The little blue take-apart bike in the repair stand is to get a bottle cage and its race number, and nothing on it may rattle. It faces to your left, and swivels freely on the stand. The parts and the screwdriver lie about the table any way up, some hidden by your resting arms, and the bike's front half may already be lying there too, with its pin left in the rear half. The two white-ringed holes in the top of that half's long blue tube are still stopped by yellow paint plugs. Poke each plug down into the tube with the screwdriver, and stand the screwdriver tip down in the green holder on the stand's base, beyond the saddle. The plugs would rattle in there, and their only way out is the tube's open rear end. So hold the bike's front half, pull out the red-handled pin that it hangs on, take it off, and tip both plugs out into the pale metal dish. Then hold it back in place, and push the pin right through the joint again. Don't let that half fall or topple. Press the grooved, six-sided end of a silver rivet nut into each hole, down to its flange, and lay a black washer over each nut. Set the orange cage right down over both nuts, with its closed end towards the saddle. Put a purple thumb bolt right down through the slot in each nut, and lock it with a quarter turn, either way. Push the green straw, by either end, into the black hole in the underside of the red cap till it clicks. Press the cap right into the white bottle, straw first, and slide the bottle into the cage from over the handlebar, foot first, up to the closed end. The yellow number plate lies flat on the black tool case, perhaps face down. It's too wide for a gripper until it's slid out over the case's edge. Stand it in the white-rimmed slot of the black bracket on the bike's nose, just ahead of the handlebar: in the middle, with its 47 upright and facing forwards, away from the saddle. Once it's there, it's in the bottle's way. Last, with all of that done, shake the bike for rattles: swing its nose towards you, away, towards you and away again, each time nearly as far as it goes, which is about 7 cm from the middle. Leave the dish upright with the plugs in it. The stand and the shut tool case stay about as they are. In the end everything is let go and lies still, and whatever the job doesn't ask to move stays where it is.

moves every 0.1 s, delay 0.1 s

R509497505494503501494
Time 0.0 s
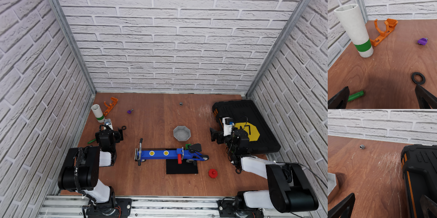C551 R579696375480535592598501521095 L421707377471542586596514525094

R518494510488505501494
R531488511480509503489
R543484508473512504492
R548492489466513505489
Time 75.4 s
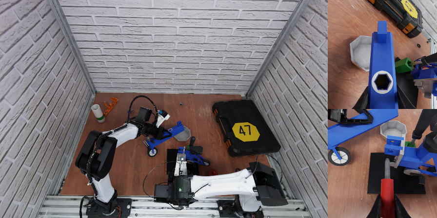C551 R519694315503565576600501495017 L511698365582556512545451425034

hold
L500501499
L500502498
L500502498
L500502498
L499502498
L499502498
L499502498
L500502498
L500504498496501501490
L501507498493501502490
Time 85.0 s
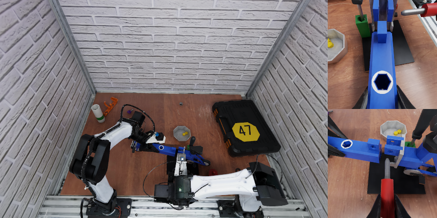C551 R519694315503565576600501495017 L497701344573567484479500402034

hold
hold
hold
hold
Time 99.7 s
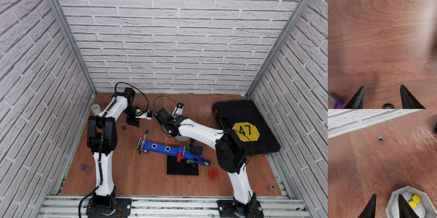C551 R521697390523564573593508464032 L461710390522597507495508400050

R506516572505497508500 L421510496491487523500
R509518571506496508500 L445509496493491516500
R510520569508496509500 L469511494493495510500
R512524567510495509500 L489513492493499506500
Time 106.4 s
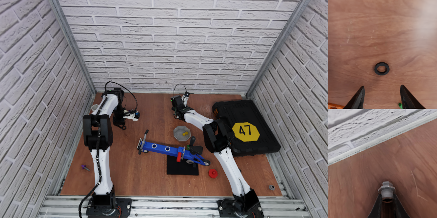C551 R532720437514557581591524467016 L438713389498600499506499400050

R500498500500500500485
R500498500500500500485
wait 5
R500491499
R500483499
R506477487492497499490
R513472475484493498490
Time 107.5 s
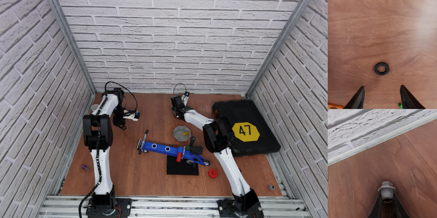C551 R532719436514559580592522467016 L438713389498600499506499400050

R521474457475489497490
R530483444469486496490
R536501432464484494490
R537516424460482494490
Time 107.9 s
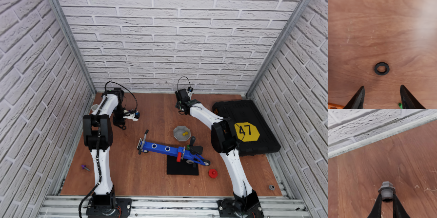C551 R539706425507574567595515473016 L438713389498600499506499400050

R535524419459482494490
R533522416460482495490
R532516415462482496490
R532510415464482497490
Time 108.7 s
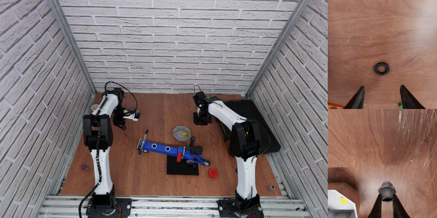C551 R558709385502599514600498498016 L438713389498600499506499400050

R528508422471486500490
R526512429474488500490
R516519450481492501490
R509524467487495501490
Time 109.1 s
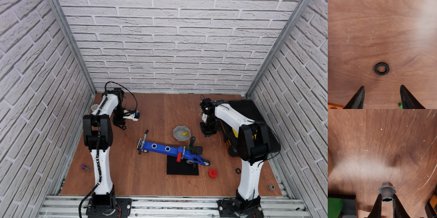C551 R567712364504599490599498512016 L438713389498600499506499400050

R503522480491497501490
R502519486494499501490
R502515488494499501490
R502513487493500501490
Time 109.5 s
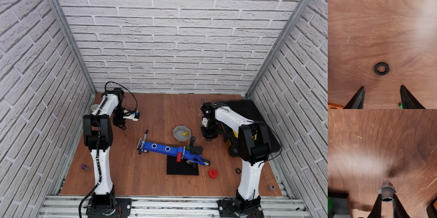C551 R567715363503599489599498514016 L438713389498600499506499400050

R502511486493500500490
R503511485493500500490
R503511485492500500490
R503511485492500500490
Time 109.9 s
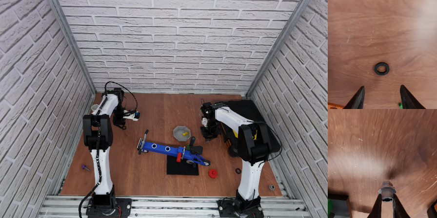C551 R567715363503599489599499514016 L438713389498600499506499400050

R503509486493500500490
R503508488494500500490
R502506491495500499490
R501503495
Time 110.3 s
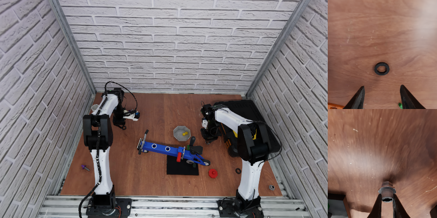C551 R568718360503599484599500514016 L438713389498600499506499400050

R500500498
hold
hold
hold
hold
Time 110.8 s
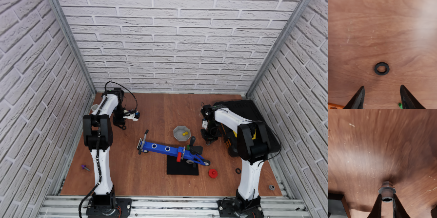C551 R568718359503598483599500514016 L438713389498600499506499400050

hold
hold
hold
R500500502501500500518
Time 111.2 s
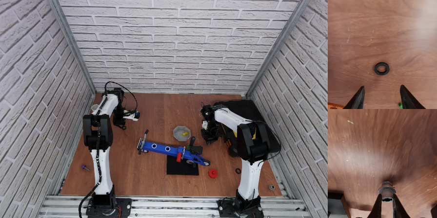C551 R568718359503598482599499514016 L438713389498600499506499400050

R500500501501500500518
R500500501501500500515
R500499502
R500499502
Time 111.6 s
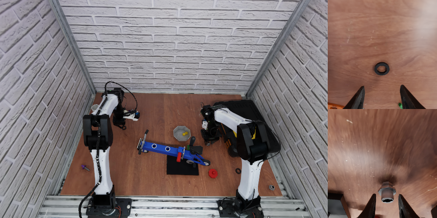C551 R568718359503598482599499514032 L438713389498600499506499400050

R499499502
R499496502509501502500
R499494503516501503500
R499491504523501504500
R497484513529501506500
R495485520533501506500
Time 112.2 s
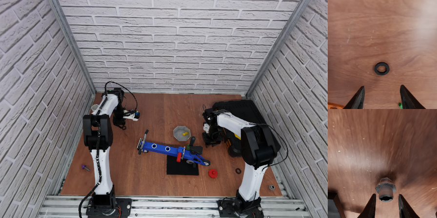C551 R569718355501600493599500514032 L438713389498600499506499400050

R494489521533501506500
R494492521532502505500
R494491523533502506500
R494489524527502505500
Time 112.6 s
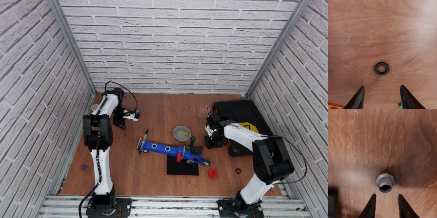C551 R570719355497599517599500514032 L438713389498600499506499400050

R493487524520502504500
R493486524514502503500
R495488518510501502500
R496490513508501502500
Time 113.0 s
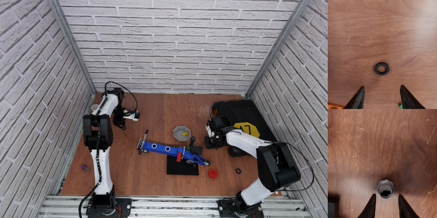C551 R569718358495596528599501514032 L438713389498600499506499400050

R497490511507501501500
R497491509506501501500
R498493506505501501500
R499496504
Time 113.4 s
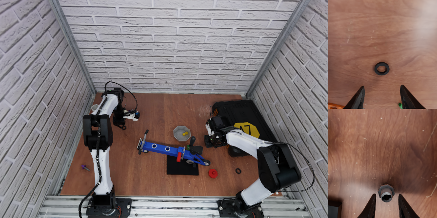C551 R568717360495595532599501513032 L438713389498600499506499400050

hold
R501502498
R501502497
R501502497
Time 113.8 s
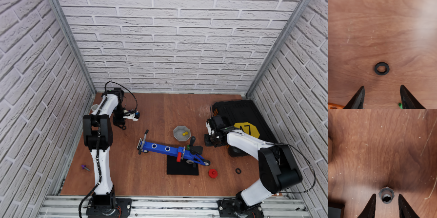C551 R568716361494594535599501513032 L438713389498600499506499400050

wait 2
R500503498
R500506498499499500500
R500508499
R499506501
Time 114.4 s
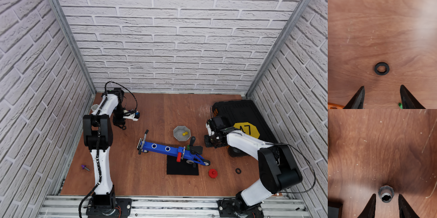C551 R568717360495594534599501513032 L438713389498600499506499400050

R498505501
R499504501
R499504500
R499504500
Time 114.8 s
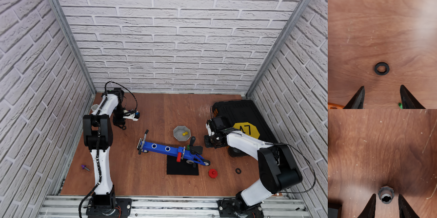C551 R568717361494594535599501513032 L438713389498600499506499400050

R499504500
R499504500
R499504500
R499504499
R499503499
hold
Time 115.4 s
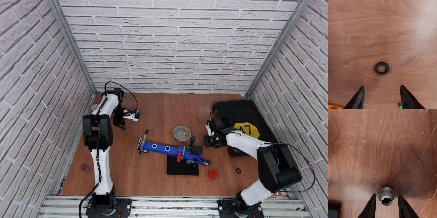C551 R568718361495594534599501513032 L438713389498600499506499400050

hold
R500500500499499500468
R500500500499499500468
R500500500500500499485
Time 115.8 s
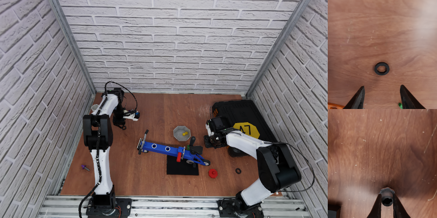C551 R568718361495594534599501513016 L438713389498600499506499400050

R500499501500500500485
R500500500500500500485
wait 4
R500491500
R500482500
R490468509497492501490
R479456519495484504490
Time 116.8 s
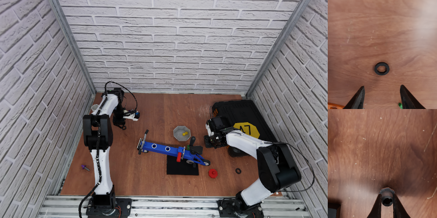C551 R568717360495595532599501514016 L438713389498600499506499400050

R464454530493474507490
R457465528488467508490
R451483523488464510490
R446491520490464513490
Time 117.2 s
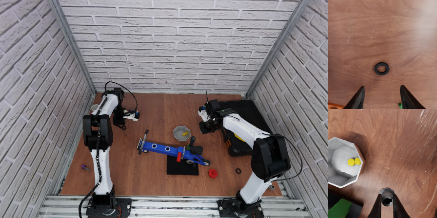C551 R555702377479594526591509540016 L438713389498600499506499400050

R439497514496466515490
R431497512501468516490
R426494500505472513490
R424490492508475511490
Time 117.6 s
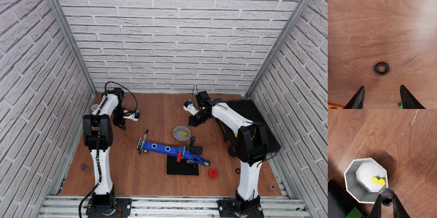C551 R535703383461591514572520566016 L438713389498600499506499400050

R430481478510479506490
R436474470511483502490
R450466461511487497490
R462458457512491494490
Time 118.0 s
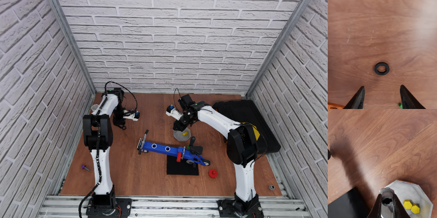C551 R515703374457590510556518581016 L438713389498600499506499400050

R478448452512494492490
R490444447510497492490
R502450442507500492490
R510458439504503492490
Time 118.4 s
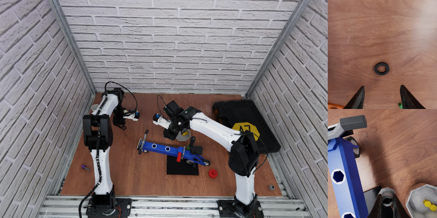C551 R503689354463592514545504589016 L438713389498600499506499400050

R515485452501505494490
R517509466499507495490
R515515485499507497490
R508507498501507500490
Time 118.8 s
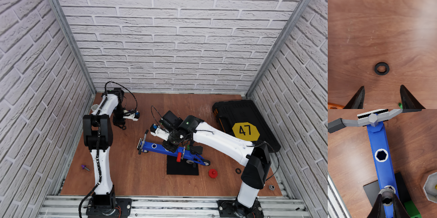C551 R505688339469594513544502590016 L438713389498600499506499400050

R501492506503505503490
R501492505503504503490
R502492503502504502490
R502492503502503503490
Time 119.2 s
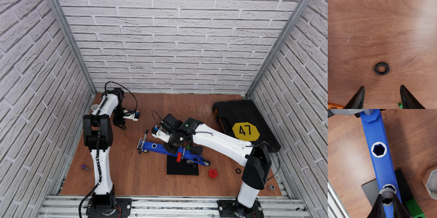C551 R506690339471594514547501588016 L438713389498600499506499400050

R502492502502503502490
R502493501502502502490
R501495501
R501498501
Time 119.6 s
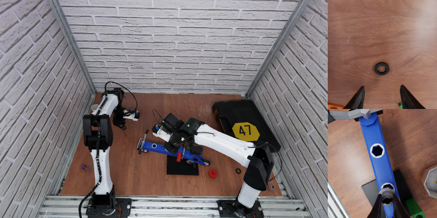C551 R507688340469594517549501587016 L438713389498600499506499400050

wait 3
R500504501
R501507502499500499490
R500507502
R500505501
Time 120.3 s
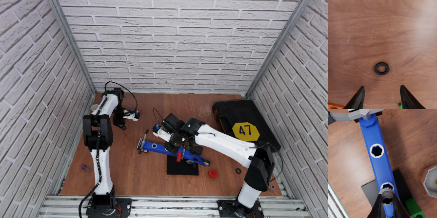C551 R507688340469593517549501587016 L438713389498600499506499400050

R500505501
R500507501
R500508501
R500509501
R500509501
R499509501
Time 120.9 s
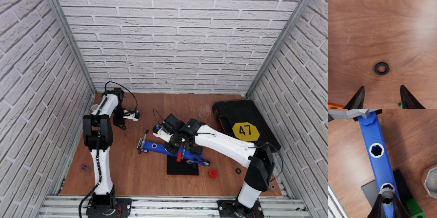C551 R507689340469594517549501587016 L438713389498600499506499400050

R499509501
R499507502
R500506501
R500505501
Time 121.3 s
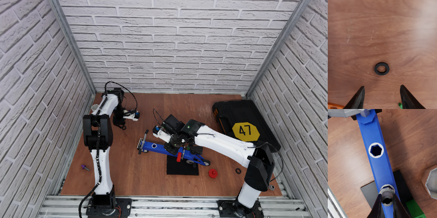C551 R507690340469593517549500587016 L438713389498600499506499400050

R500505501
R500505501
R500505501
R500505501
R500505501
R500505501
R501504500
R500502500
hold
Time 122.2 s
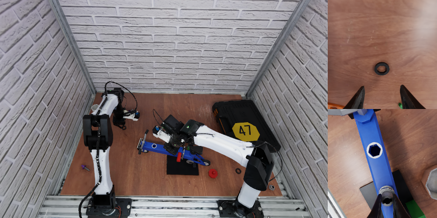C551 R507691340470594517549500587016 L438713389498600499506499400050

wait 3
R500502500
R500505500499500501490
R500507500
R500509500499500502490
R500506499
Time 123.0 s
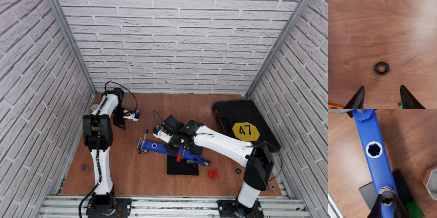C551 R507693341469594517550501587016 L438713389498600499506499400050

R500505499
R500505497
R500505496
R500505495
